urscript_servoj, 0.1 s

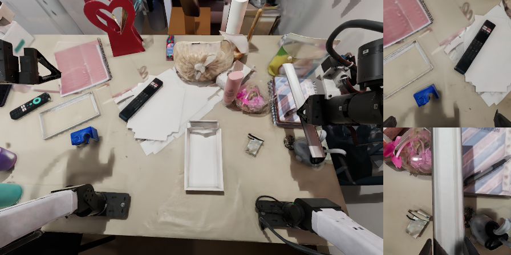R joints 4 67 65 -64 2 1, 263 -298 203, 42 0 -91, 3 -100 2, 28. L joints 12 77 99 -85 7 12, 274 349 318, 46 -2 -89, -2 -100 1, 92. Camera 57 -10 580, 37 4 -93, 5 -100 -2
servoj([0.0637, 1.1676, 1.1273, -1.1083, 0.0392, 0.0243]) # right
rq_move(177) # right
servoj([0.2130, 1.3523, 1.7298, -1.4867, 0.1263, 0.2025]) # left
rq_move(0) # left

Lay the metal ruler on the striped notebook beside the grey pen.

servoj([-0.0191, 1.1534, 1.1007, -1.0435, 0.1259, 0.2399]) # right
rq_move(206) # right
